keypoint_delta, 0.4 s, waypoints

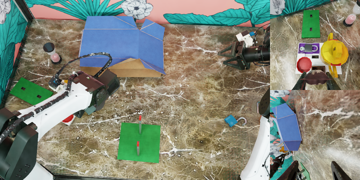R 336 794 501, -75 61 26, 58 79 -20, 56. L -246 758 310, -63 71 31, 46 1 89, 35. Camera 873, -2 91 42, 100 2 0

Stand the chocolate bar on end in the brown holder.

R500500500497496501502504499 L496522507490496489504496516
